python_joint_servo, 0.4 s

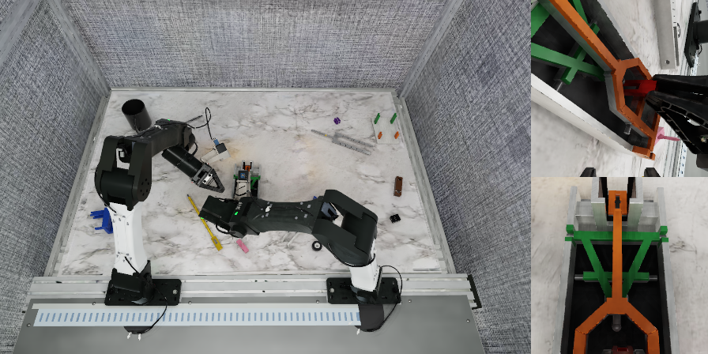R joints 68 111 72 -34 42 64, 253 27 60, 70 -5 -71, -5 -100 2, 13. L joints -11 126 86 -77 55 49, 290 106 67, -42 -75 -52, -51 -28 82, 28. Camera -144 -15 923, 48 -2 -87, -1 -100 2
right.servo_j([1.195, 1.942, 1.262, -0.598, 0.725, 1.122])
right.gripper.move(0.013)
left.servo_j([-0.192, 2.193, 1.501, -1.344, 0.951, 0.855])
left.gripper.move(0.028)

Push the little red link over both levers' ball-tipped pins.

right.servo_j([1.192, 1.948, 1.265, -0.577, 0.725, 1.122])
right.gripper.move(0.000)
